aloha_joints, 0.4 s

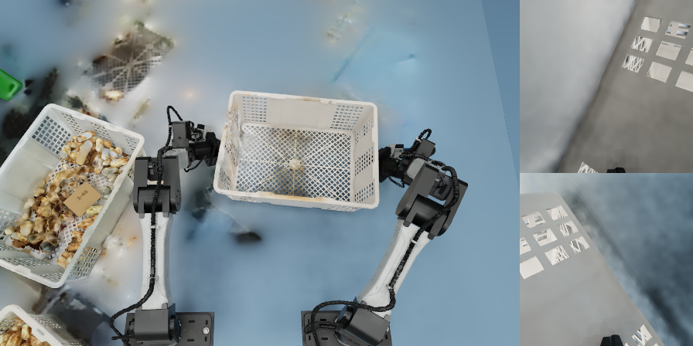R joints -30 162 107 -21 -51 33, 505 -355 54, 53 59 -60, -58 -27 -77, 0. L joints 2 170 112 2 58 -53, 556 88 41, 33 -84 -43, 39 -30 87, 0. Camera 67 4 1059, 36 -1 -93, -1 -100 1
[0.036, 2.976, 1.961, 0.042, 1.017, -0.925, 0.00, -0.531, 2.823, 1.871, -0.358, -0.896, 0.580, 0.00]

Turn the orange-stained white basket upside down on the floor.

[0.013, 2.835, 1.846, -0.023, 1.099, -0.876, 0.00, -0.505, 2.727, 1.792, -0.485, -1.045, 0.501, 0.00]
